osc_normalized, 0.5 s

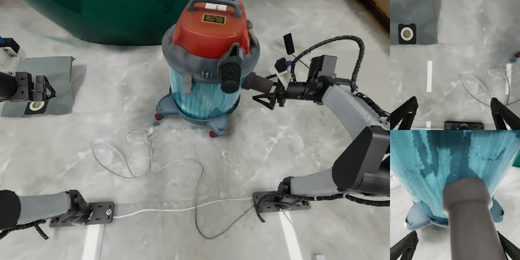R 354 -285 215, 47 76 -45, 85 -53 -1, 93. L 277 399 308, 47 2 -88, 2 -100 -1, 93. Camera -83 -1 727, 48 -7 -87, -7 -100 4

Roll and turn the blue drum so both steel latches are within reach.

[-0.350, 0.184, 0.018, -0.086, 0.042, 0.096, -1.00, 0.000, 0.000, 0.000, 0.000, 0.000, 0.000, -1.00]
